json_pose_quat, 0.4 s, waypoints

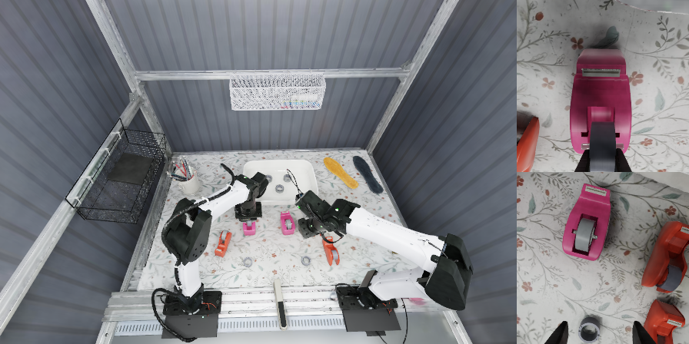R 215 -109 140, 31 14 -94, 35 -94 -3, 47. L 282 106 78, 0 0 -100, 2 -100 0, 18. Camera -121 66 886, 63 0 -77, -2 -100 -1
{"right": {"position": [0.215, -0.109, 0.140], "rotation": [0.043, -0.970, -0.173, -0.167], "gripper": 0.047}, "left": {"position": [0.282, 0.106, 0.078], "rotation": [0.000, -1.000, -0.011, 0.001], "gripper": 0.018}}

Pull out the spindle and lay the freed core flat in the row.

{"right": {"position": [0.220, -0.109, 0.165], "rotation": [0.069, -0.917, -0.242, -0.308], "gripper": 0.048}, "left": {"position": [0.272, 0.086, 0.148], "rotation": [-0.021, -0.997, 0.049, -0.064], "gripper": 0.000}}
